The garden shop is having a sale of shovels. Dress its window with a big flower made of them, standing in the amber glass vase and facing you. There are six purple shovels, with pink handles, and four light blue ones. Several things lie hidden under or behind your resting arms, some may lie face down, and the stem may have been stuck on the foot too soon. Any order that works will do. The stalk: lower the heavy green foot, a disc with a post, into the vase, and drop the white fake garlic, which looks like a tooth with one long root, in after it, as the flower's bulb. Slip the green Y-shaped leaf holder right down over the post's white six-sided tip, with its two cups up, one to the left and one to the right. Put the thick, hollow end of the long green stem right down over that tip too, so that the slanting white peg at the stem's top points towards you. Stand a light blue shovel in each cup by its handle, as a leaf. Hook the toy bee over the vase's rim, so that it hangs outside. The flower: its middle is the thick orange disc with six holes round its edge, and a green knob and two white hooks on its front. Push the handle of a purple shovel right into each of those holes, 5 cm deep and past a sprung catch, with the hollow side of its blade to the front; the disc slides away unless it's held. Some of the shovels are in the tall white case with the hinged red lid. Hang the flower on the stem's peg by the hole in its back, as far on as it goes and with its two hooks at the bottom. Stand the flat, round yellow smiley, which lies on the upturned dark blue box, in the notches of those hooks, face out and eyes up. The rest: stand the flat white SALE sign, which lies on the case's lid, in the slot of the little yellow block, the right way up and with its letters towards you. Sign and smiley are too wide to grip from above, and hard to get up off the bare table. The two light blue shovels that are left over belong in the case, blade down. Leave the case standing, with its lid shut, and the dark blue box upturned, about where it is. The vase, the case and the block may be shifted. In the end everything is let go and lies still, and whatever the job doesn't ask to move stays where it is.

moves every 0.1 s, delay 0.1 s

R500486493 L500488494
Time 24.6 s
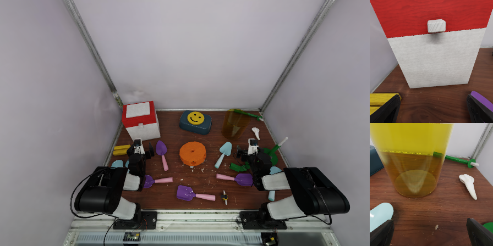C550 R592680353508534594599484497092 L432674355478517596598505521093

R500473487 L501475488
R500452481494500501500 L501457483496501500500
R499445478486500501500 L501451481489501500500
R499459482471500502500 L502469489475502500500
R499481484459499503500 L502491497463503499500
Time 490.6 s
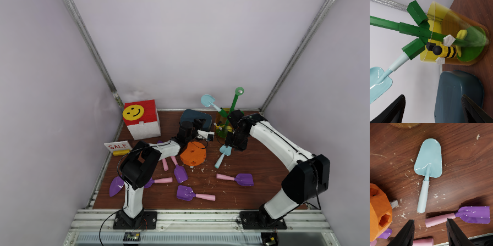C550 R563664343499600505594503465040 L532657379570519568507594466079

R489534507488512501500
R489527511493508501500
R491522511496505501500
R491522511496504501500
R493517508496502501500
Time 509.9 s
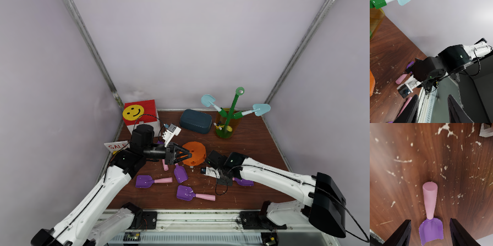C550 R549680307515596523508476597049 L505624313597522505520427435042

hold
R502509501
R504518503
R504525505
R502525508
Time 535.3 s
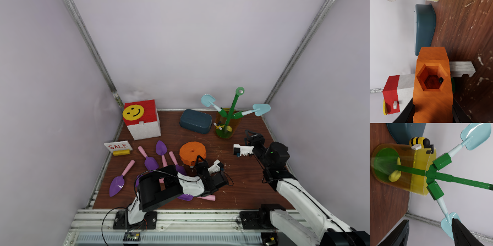C550 R582650351481520596476404515054 L520681336485526595518595476042

L500501500500500500460
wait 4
L499487499
L499473499
L494453492
L490434486500498498490
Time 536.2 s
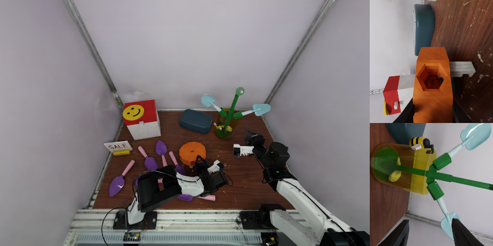C550 R582650351481520596476404515054 L519680335486528595516595474042

L478424482496495492490
L469423477492493488490
L461443482485489485490
L458463488479486484490
L465483496475484482490
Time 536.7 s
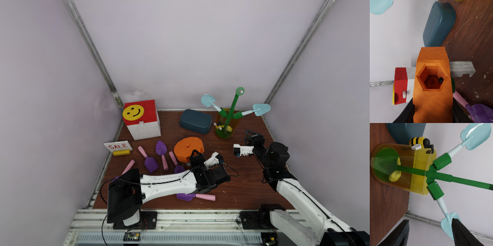C550 R582650351481520596476404515054 L512654330486539591533588467042

L470494501473482481490
L480496504474482478490
L490496505475483474490
R488504500500496501500 L499496508476484472490
R476507500500493501500 L505498510477484471490
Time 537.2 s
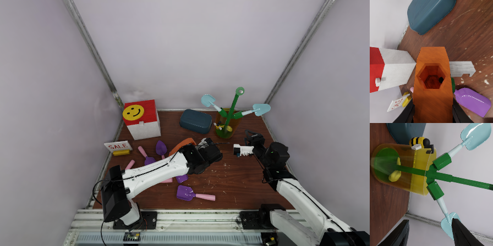C550 R582650351481520596476404515054 L502651334484570570564561454042

R455512498500486501500 L510497513478485470490
R439515495501481500500 L514499515478486470490
R432518489501479501500 L515498516478487469490
R431521484501479501500 L516495517479487467490
R433520477502479501500 L517495518481489466490
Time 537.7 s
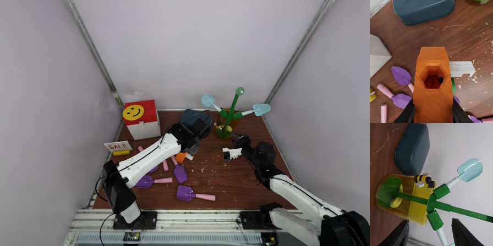C550 R563655349461522589473404512054 L502651342502588547589520460042

R435518473503480501500 L517496518483490466490
R439517468503480502500 L518506514487493472490
R441516465503481502500 L519514512491495477490
R454513468502484502500 L519513507495498484490
R464510472502487502500 L516507504497500490490
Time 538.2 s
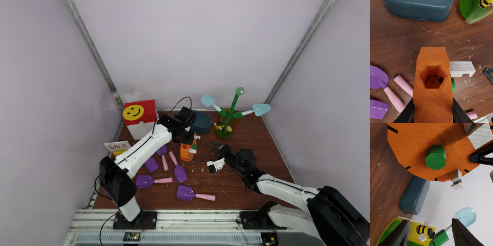C550 R536664338436523573470405504054 L502654348524591533595485473042

R482504483502493502500 L514497505501501492490
R492503489502497502500 L512495507502500494490
R499503493 L509496506502500495490
R500505494 L508496505501500496490
R500507494 L506497504501500497490
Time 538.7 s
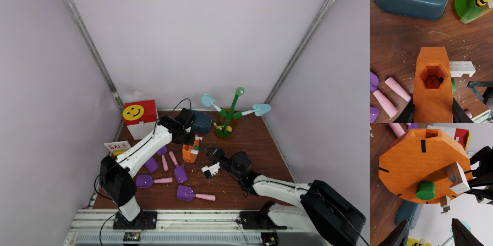C550 R529664334430519569472404499054 L504656348529590531594479473042

R500508494 L504498503
R500507495 L503499503
R500503498 L502499502
L501499502
L501498501
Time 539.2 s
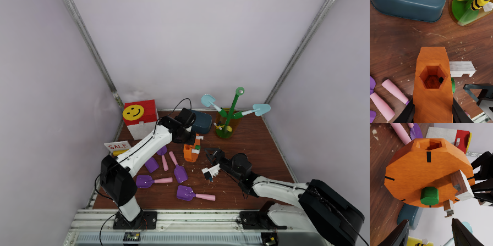C550 R529665333430520568472404499054 L506656348531590532594478473042

L500497501
L500497501
L500498501
hold
hold
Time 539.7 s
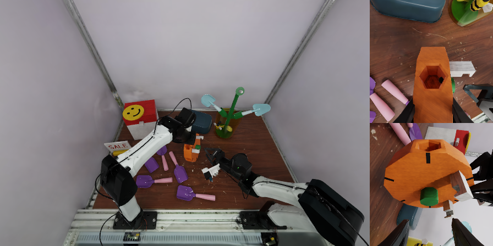C550 R529665333430519568473404499054 L506655348531590532594477473042

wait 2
R494503505
R487506511500499499500
R482506516
R480495519503499502500
R481485519506500504500
R484484516506500504500
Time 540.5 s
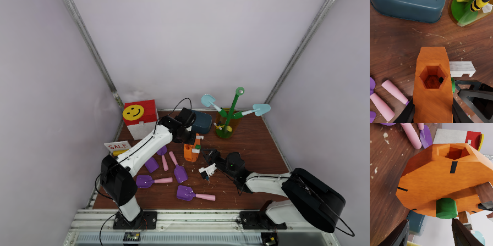C550 R525672335430525567469405503054 L506655349531590532594477473042

R488485513505500503500
R490487512505500503500
R490487511504500502500
R489489511504500502500 L502500498
R489490511503500502500 L503499498
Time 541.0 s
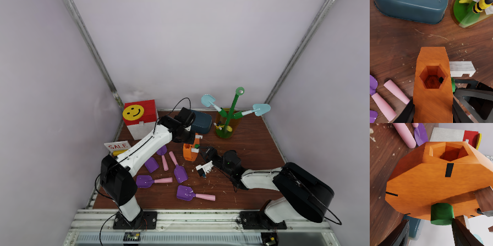C550 R522672339429523567470404501054 L505655349530590533594478474042

R489492511503500502500 L503499497
R491491510 L504499496
R493491508 L506499495498502498490
R494491506 L507499494498503497490
R494491506 L507499494498503497490
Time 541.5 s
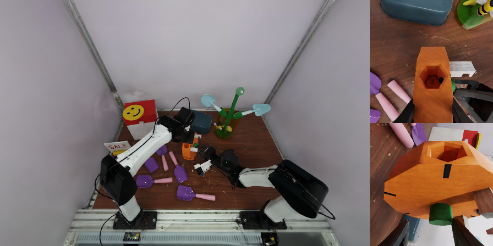C550 R520672340429521567471404500054 L503655351528590535595480476042

R495491506 L507500494498503498490
R494491506 L507500494498503498490
R495491505 L507500494498503498490
R495492505 L507500494498503498490
R495492505502500501460 L507500493497503498490
R495492505502500501460 L507501493497503498490
R497498504500500499465 L507499493498503497490
R499502503499500498485 L508497492498503496490
R500506503498500497500 L508496492498503496490
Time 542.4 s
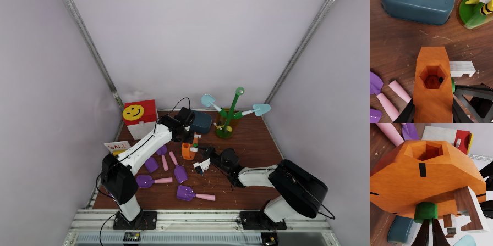C550 R519668341428516568474403496003 L503656351526590534595482476042

R500506502497500497500 L508495493498503496490
R500506502498500497500 L508495493499503496490
R499504502 L508495494499502496490
R499502502 L508494496500502496490
R499502502 L509494496500502496490
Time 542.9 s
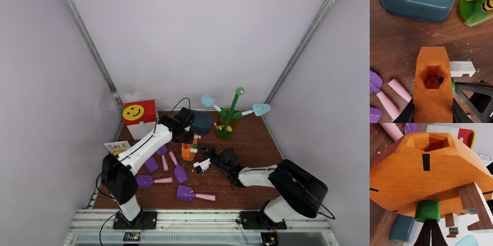C550 R519669341429518568473404497000 L503657350526591533595482475042

R499502501 L508494496500502496490
R499501501 L509494496500502495490
R499501501 L509494496500502495490
L509494496500502496490
L509494496500502496490
L509494497500502495490
R503500498 L509494497500502495490
R506499494 L509494497500502495490
R506499494 L509494497500502495490
R508498492 L508494497501502496490
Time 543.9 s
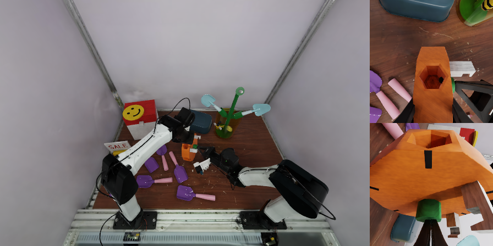C550 R520669341430519568472404499000 L503657350527591532595481475042

R509498491 L507494498501501496490
R510498490 L506494499501501497490
R507498491 L504495500
R506499491500499500540 L501495501
R506499490500498500540 L499496502
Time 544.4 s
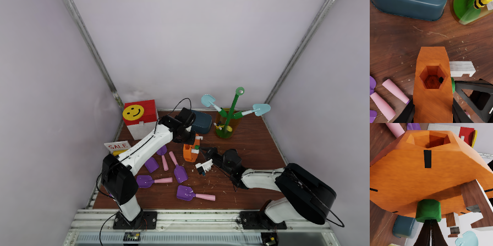C550 R522669340430520569472404500007 L505656349530590530594478473042

R507495489501498500531 L498496502
R503488490503497502507 L497498503
R501488492503497502500 L496498504503498501490
R499491493503497502500 L494499506503497502490
R499492494503497502500 L494500506502497503490
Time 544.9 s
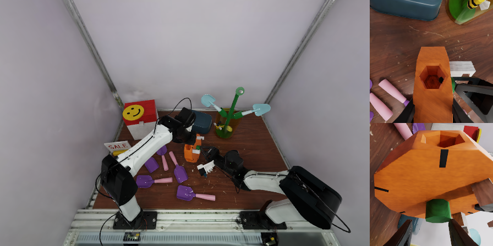C550 R525670338432523569470405502045 L507655348533590529593475472042

R499493494503497502500 L494501506502497503490
R499493494503497502500 L494501506502498503490
R499493494503497502500 L494501506502498503490
R499494495502497501500 L494501506502498503490
R500495498 L493502504501498503490
R501498500 L492503503500498503490
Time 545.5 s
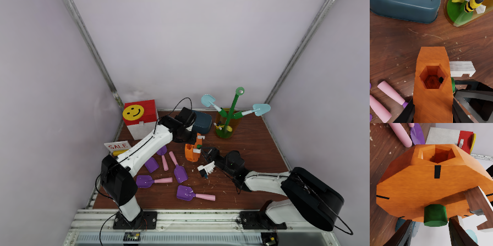C550 R524668337429520567472404499045 L508654348534589531592474472042

R502501501 L492504502500498503490
R502502502 L493504501500499503490
R502502502 L494503500
R502502502 L496503499
R501501502 L497503498
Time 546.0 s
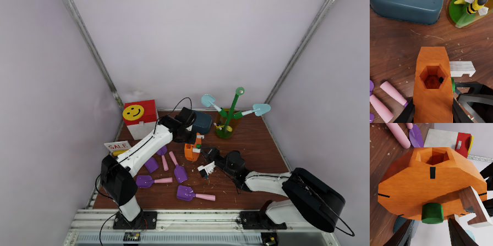C550 R524667336428520567472404498045 L507654349532589532593476473042

R501501501 L497503498
R501501501 L498503498
R501501502 L498503498
L498502499
L499502499
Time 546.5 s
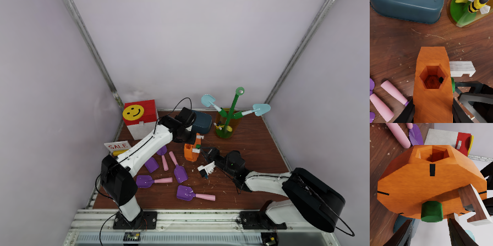C550 R524667336428520567472404498045 L506655349532589532593477473042

L499502499
L499502499
hold
hold
hold
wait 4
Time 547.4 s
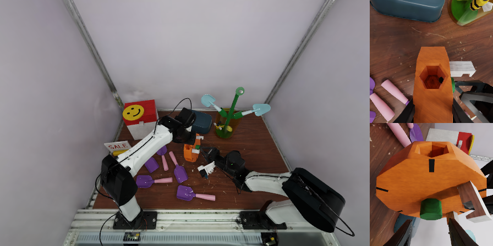C550 R524668336428520567471404498045 L506656348531590531593477473042

hold
R497501504501501501500
R495502508
R496501509
R495495510502501502500
R493491509503501503500
R492492509503501503500
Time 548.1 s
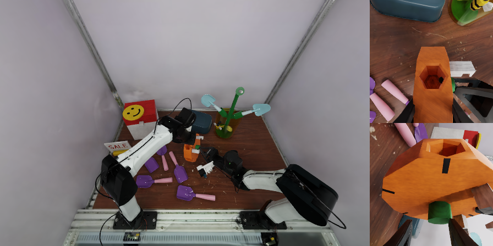C550 R523671338430523567470405500045 L506656348531590532594478473042

R492494509503501502500
R492495508502501502500 L503499499
R491495508502500502500 L503498499
R492495505502500502500 L504498498
R494495503502499502500 L505498497
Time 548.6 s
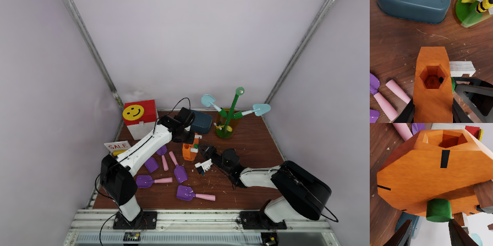C550 R522671341431522569470405500045 L504656350528590533595480475042

R495495501502499502500 L507498496499502498490
R495495501502499502500 L507498496499502498490
R495495501502499502500 L506498496499502498490
R495495501502499502500 L506498496499501498490
R495495500 L506498496499502498490
R496495500 L506498496499502497490
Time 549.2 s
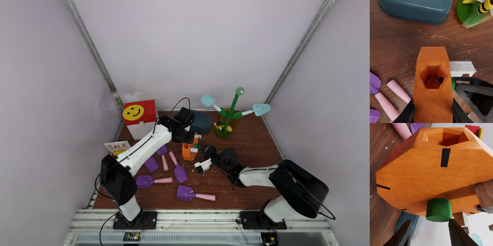C550 R521671342431521569470405500045 L503656350528590534595480475042

R496495500 L506498496498502497490
R496495500 L506498496498502497490
R499493497 L506498496498502497490
R501492494 L507498496498502497490
R503491492 L506498496498502497490
R503491492 L506498496499502497490
R504492490500498501510 L506498498
R505492489500498501510 L504499499
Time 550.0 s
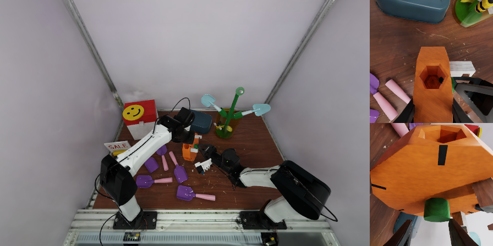C550 R522670342431521570471404499045 L504656349529590533594479474042

R505490488501498502506 L504500499
R506494487 L494501507502497503490
R506501489 L487502513504494505490
R505505490 L486502514504494505490
R505506492498499499500 L487502512504495506490
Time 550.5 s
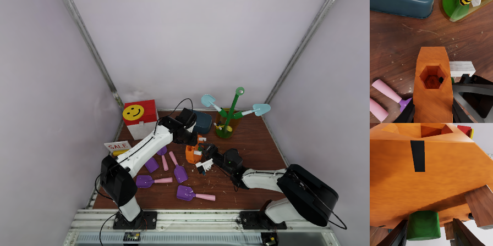C550 R522666340431517570473404496056 L509655346537589527591472470042

R505506492 L488502511504495505490
R505505492 L490502509503496505490
R505505492 L493502506502497503490
R503504494 L497502503
R501503497 L499502501
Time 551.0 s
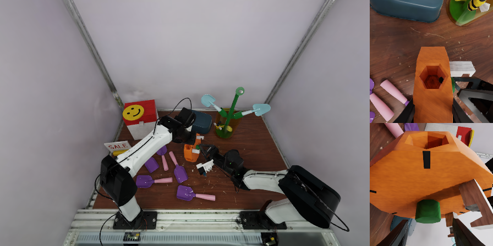C550 R523667339430518569472404497056 L506655348532589531593477472042

R501503498
R501503499
R501502499
hold
hold
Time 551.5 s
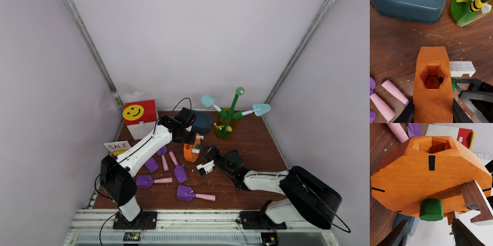C550 R524668338430519569472404498056 L506655349531589532593477473042

hold
R498499502
R495498504500499500500
R494498505
R492498507
R490498509
R490500510
R491500509
R493498507
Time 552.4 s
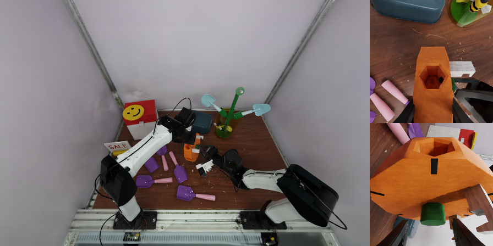C550 R522669339430520568471404499056 L506655349531589532593477473042

R494495506
R494494505
R494494505
R494494505
R496494505
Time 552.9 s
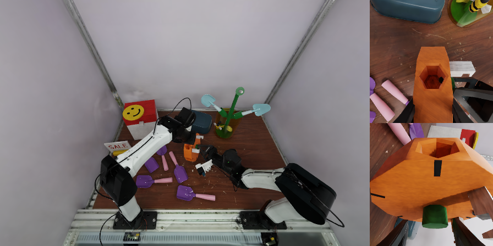C550 R522669340430521568471404499056 L506655349531589532593477473042

R498496503
R499497502
hold
hold
hold
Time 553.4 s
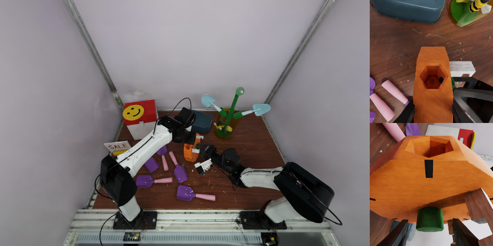C550 R521668341429519568472404498056 L506655349531589532593477473042

hold
hold
R499501502500500500486
R497502503500500500486
R495502505500500500493
R494502505
